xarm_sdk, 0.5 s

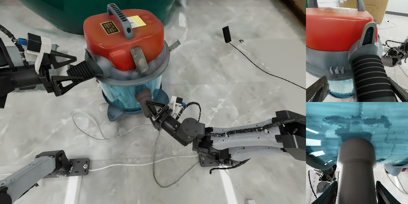R 174 -20 216, 71 71 -1, 0 -1 -100, 61. L 243 204 365, 37 -90 -22, -92 -39 5, 93. Camera -83 -1 727, 48 -7 -87, -7 -100 4
right.set_servo_cartesian([174.1, -19.6, 215.7, -90.4, -0.5, -45.0])
right.set_gripper_position(555)
left.set_servo_cartesian([242.9, 204.5, 365.3, 166.0, -77.2, -53.5])
left.set_gripper_position(850)

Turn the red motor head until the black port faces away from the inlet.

right.set_servo_cartesian([174.5, -19.7, 214.9, -90.9, -0.4, -44.6])
right.set_gripper_position(407)
left.set_servo_cartesian([316.2, 251.0, 368.2, 174.6, -77.4, -62.4])
